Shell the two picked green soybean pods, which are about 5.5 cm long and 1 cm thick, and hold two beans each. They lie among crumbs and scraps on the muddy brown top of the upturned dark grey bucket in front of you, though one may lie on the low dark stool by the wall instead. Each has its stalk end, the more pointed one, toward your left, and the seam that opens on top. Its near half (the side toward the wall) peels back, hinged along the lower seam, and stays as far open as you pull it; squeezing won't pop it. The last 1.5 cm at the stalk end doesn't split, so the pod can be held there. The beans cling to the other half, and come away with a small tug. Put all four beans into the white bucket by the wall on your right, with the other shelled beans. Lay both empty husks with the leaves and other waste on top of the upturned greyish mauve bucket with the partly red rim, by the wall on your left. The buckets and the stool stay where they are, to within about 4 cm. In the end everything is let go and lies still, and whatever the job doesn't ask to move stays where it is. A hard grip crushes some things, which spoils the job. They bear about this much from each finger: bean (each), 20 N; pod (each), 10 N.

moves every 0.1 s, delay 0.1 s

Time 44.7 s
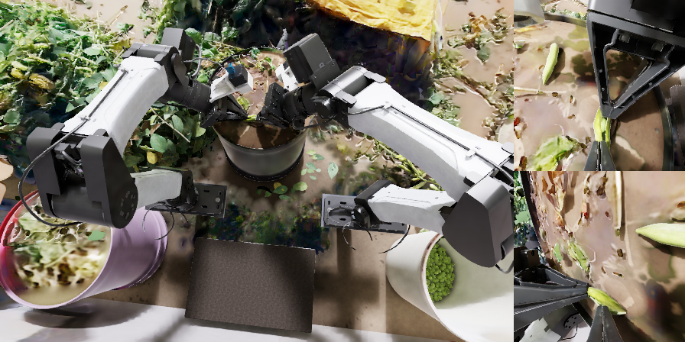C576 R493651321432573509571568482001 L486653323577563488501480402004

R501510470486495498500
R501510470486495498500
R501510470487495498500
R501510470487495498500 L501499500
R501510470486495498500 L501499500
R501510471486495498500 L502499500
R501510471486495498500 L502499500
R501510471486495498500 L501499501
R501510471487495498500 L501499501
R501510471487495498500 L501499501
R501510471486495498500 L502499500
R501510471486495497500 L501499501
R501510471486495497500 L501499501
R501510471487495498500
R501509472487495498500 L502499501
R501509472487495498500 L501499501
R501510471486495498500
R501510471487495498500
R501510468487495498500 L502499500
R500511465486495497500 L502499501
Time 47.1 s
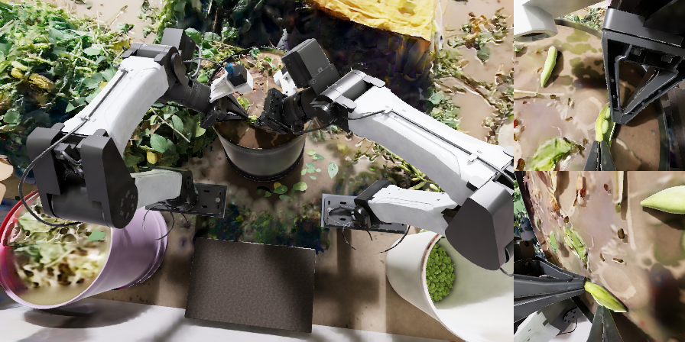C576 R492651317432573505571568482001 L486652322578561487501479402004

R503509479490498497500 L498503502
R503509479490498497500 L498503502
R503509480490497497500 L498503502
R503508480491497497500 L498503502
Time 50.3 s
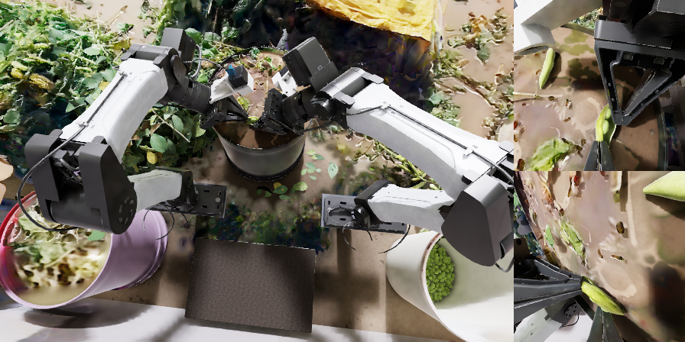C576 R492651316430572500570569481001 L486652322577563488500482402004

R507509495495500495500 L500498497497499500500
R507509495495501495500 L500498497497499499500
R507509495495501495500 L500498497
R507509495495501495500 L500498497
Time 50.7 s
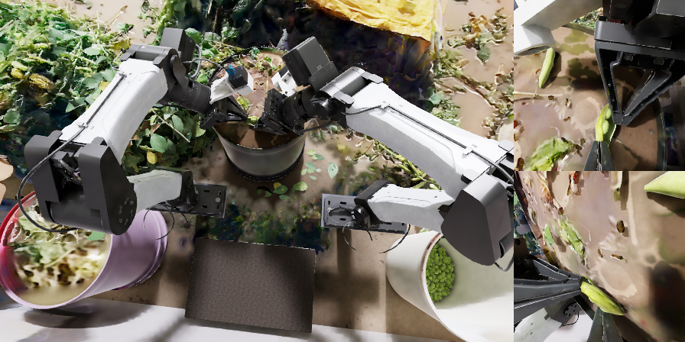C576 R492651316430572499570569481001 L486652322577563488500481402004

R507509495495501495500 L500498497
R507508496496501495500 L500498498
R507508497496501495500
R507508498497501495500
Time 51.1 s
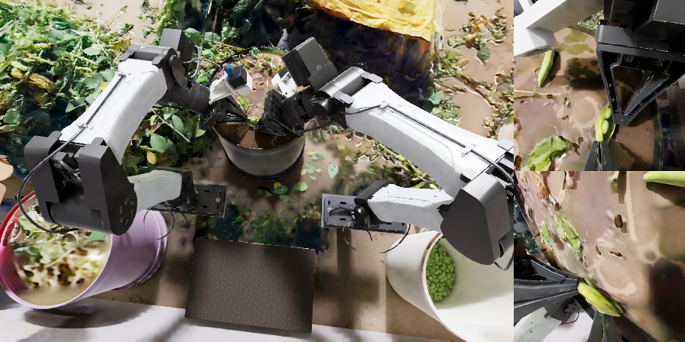C576 R492652315430571498570568481001 L486652321577562488501480402004

R507507499498502495500
R506506500498502496500
R506505501499502496500 L501500502
R506505501499502496500 L501500502
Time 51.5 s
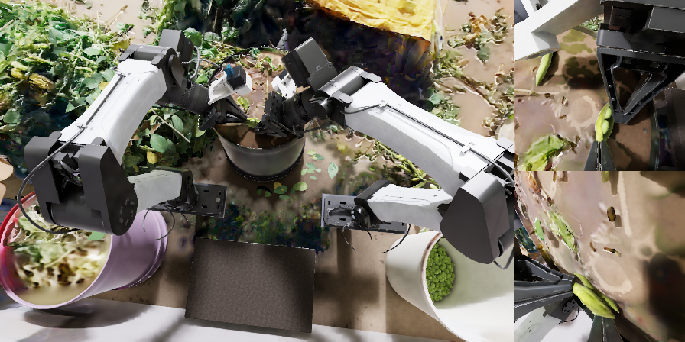C576 R492652315431572496571567480001 L486651320578562487502478402004

R506505501500502496500 L502500502
R506505501500502496500 L501500502
R506505501500502496500 L501500502
R506505501500502496500 L501500503
R506505501500502496500 L501500502
R506505501500502496500 L501500503
R503497501500502496500 L501500503
R500489500500502496500 L501500503
R500484502500502495530 L500500503
R496477507502501497530 L500500503
R496480510503501493517 L500500502501500500519
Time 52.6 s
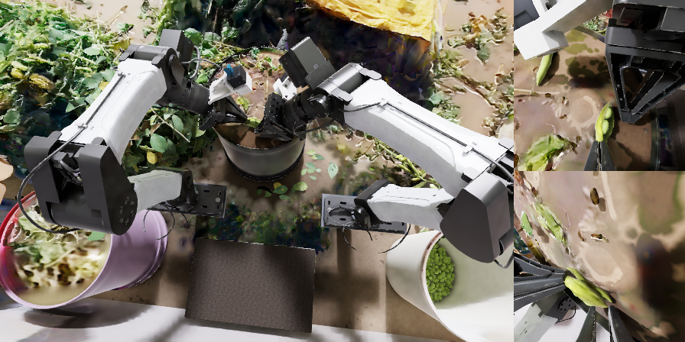C576 R493652313435576493575562477022 L486651321578562487502478402004

R497484512505500489500 L501500501501500500519
R495484516507499486500 L496493500500500500510
R494483519509499486500 L491486500
R494483521510499486500 L481484503498495502514
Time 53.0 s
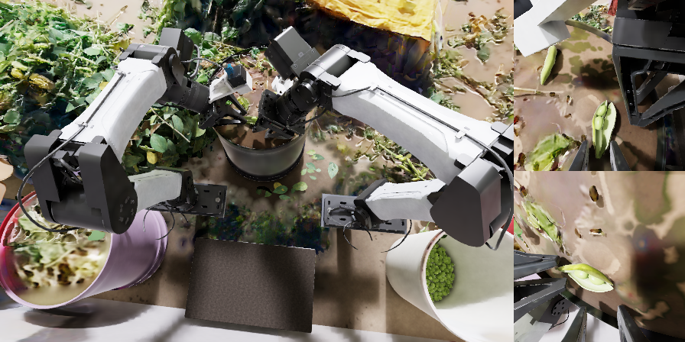C576 R494651313449586489585547476030 L485651322577563489502481402022

R495485521510499486500 L473485505497489504514
R496485521510499485500 L467490504495484507508
R495485521510499485500 L465491505494481509500
R495486521510499486500 L463491506495479510500
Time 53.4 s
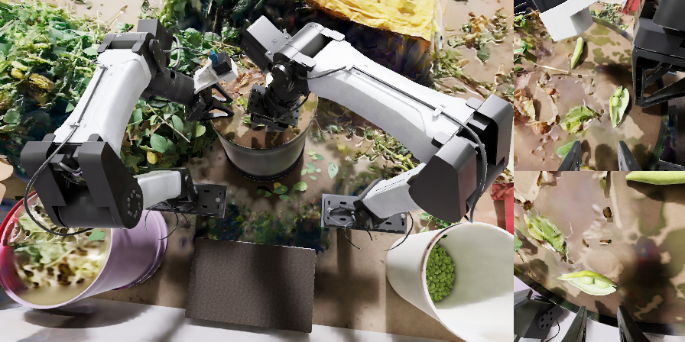C576 R494650315468594489593529480030 L477648327574567498515481403036

R496486521509499486500 L462491507494478511500
R496487521509499486500 L462492507493477511500
R496487520509499486500 L462492508493476511500
R496488519508500486500 L462492508493476510500
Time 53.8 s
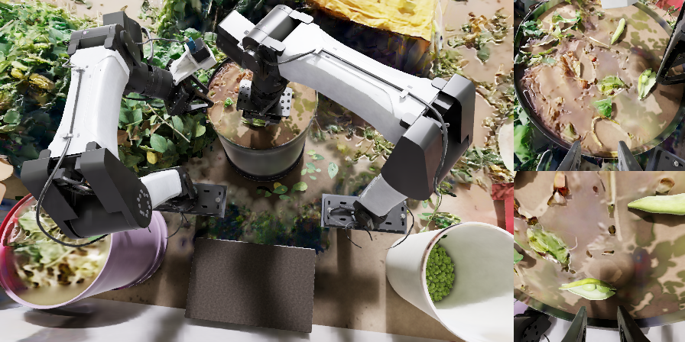C576 R494649318488599491598511485030 L464646332565575513538483409036

R497490518508500487500 L462492509494475510500
R496494516508501492500 L462493509494475510500
R496499514508502498500 L462493509494475511500
R495497512507502502500 L461493511495474511500
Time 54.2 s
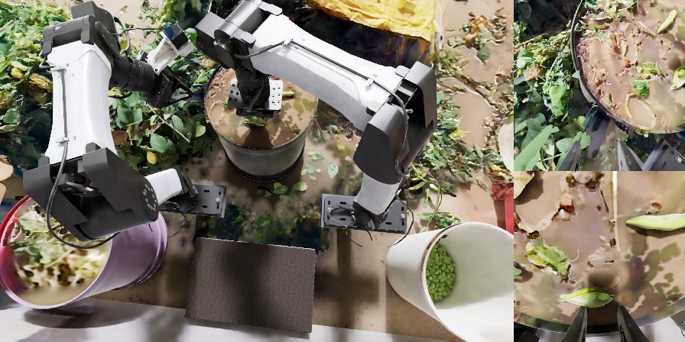C576 R494649320504600492599495488030 L452643337551583524561486422036

R493495513507502504500 L460493513495474511500
R491494513507502505500 L461495513496474510500
R490494513507502505500 L465497512496477509500
R490494512507502505500 L470497510497480507500
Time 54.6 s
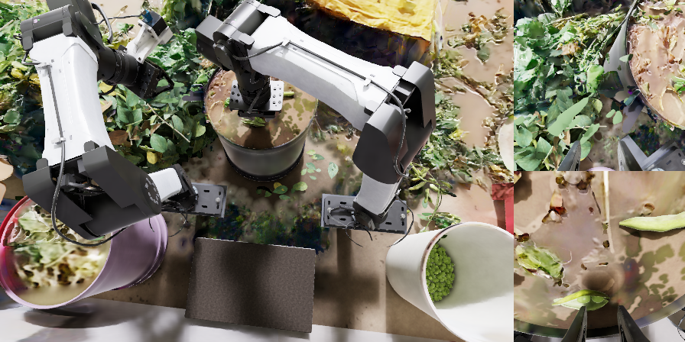C576 R495649320506600493599493488030 L441641341534589531579491439036

R490494512506502505500 L479497507498486505500
R490494511506502506500 L482497506498487504500
R491494509505501505500 L485497505499489503500
R493494507504501504500 L485497505499489503500
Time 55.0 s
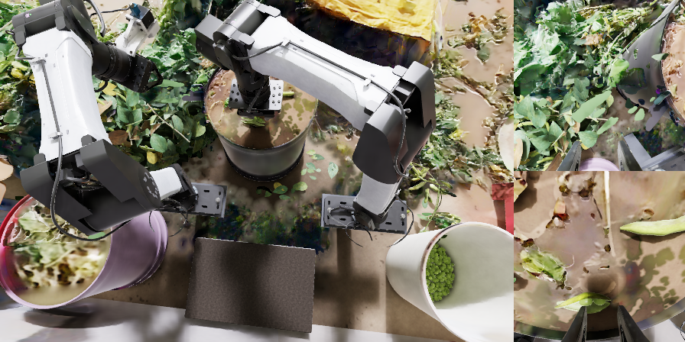C576 R494649321505600495599494486030 L435641343525591533586495450036

R496494505503500503500 L486497505499490503500
R498495503 L486496504500491503500
R500497501 L487496504500491503500
R501497500 L487496504500491502500
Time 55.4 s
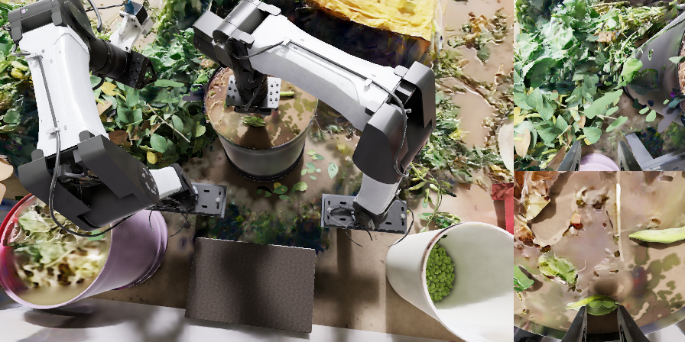C576 R492649323503600498599497486030 L432641345519592533590497456036

R501497499 L489497504500492502500
R501497499 L491497503500494501500
R501498499 L494498502501495501500
L496497501501496500500
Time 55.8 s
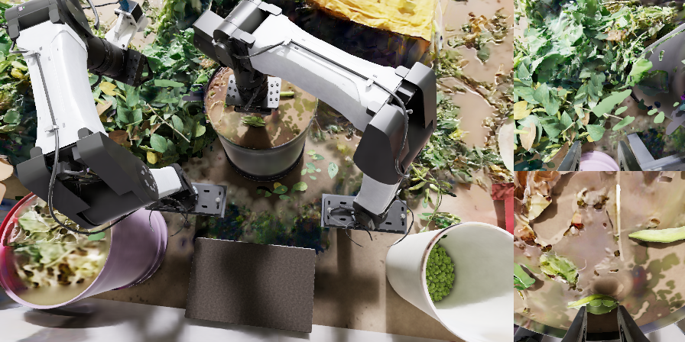C576 R492648323502600498599497486030 L429640345516593534592499460036

L497497501501497500500
L497498501
L497498501
L498497501
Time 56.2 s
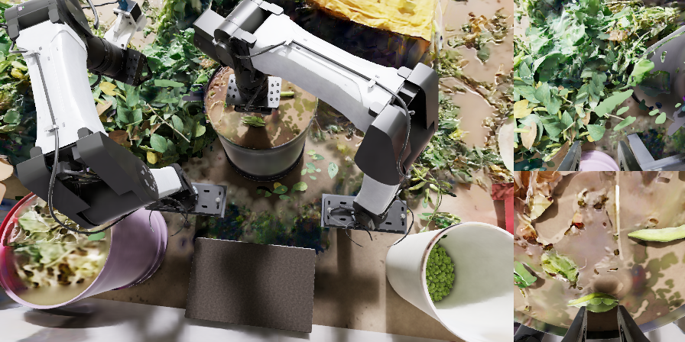C576 R492648323502600499599498486030 L429640346515593534592499461036

L498498501
L499498501
hold
hold
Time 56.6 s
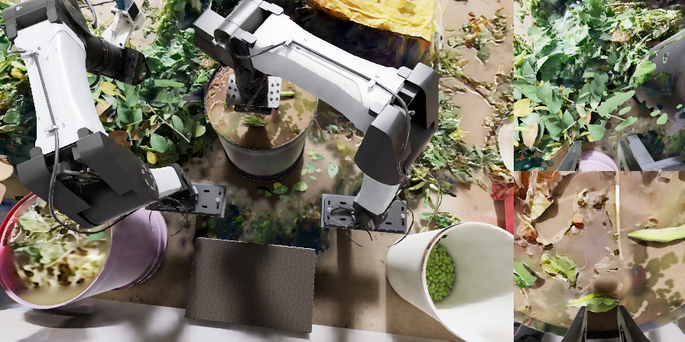C576 R492648323502600499599498486030 L428640346515593535593499463036

hold
R500502498499503500500
R499504497499506500500
R499505496499509500500
R498506495499511500500
R498505496500508500500
R497503497500505500500
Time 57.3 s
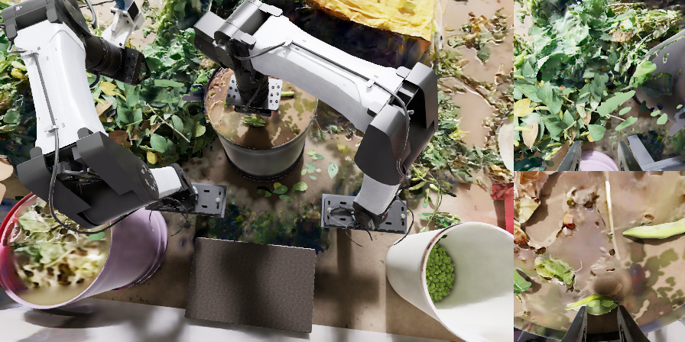C576 R493649323503600498598497479030 L428640346514593535593499463036

R498502497500503500500
R498501498
R498501498
R498501498
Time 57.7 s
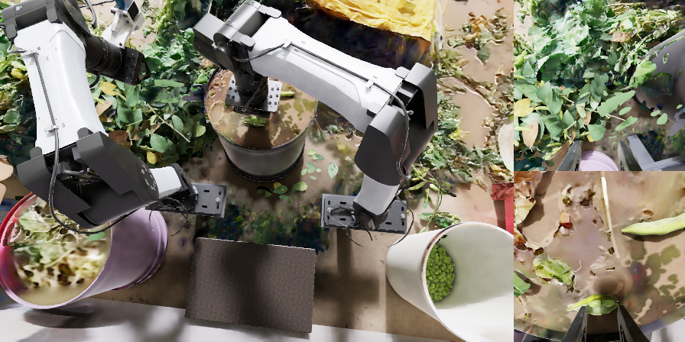C576 R492649322503600498597497476030 L428640346514593535593499463036

R499501498
hold
hold
hold
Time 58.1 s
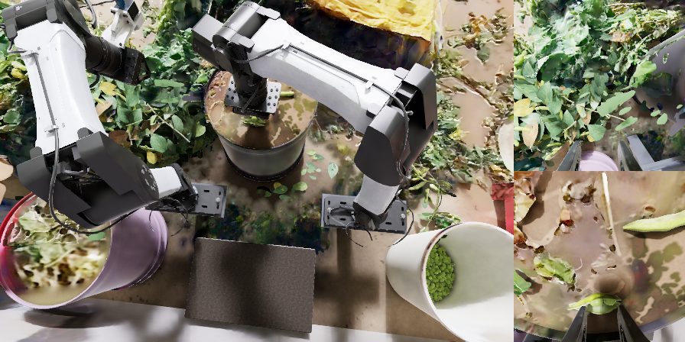C576 R492649322503600498597497476030 L428640346514593535593499463036

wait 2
R500502500
R500504500
R500506500
R500507500
R499508501
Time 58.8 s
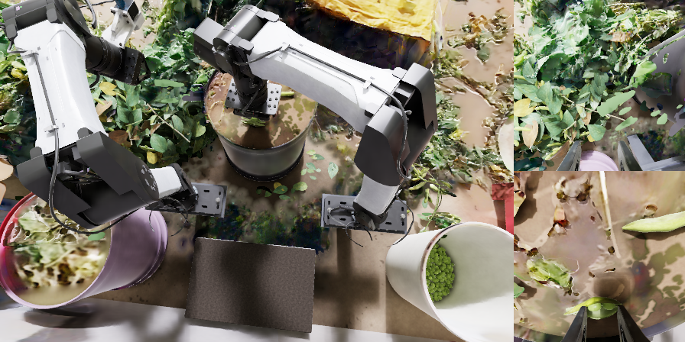C576 R492651322503600498597496476030 L428640346514593535593499463036

R499508501
R500509503
R500511504
R500511504
